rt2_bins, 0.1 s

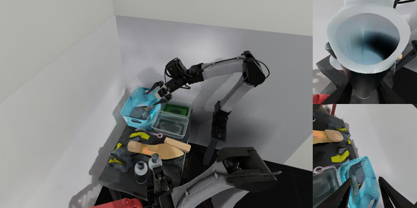R 370 -141 205, 74 42 -53, 67 -34 67, 62. L 248 198 108, 47 -82 -33, -86 -51 3, 47. Camera 156 517 821, 20 -70 -69, -96 -28 0

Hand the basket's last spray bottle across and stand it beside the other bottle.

0 131 123 126 125 118 122 82 128 129 122 128 127 128 244
